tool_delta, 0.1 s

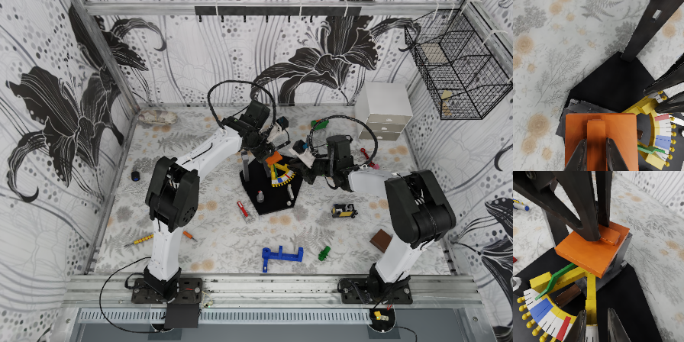R 117 804 508, -77 49 41, 45 -3 89, 21. L 36 772 542, 42 86 29, 55 1 -83, 15. Camera 903, -1 86 52, 100 1 0

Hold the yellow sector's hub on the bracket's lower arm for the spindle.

R495494486503499501499 L498500503499500500485
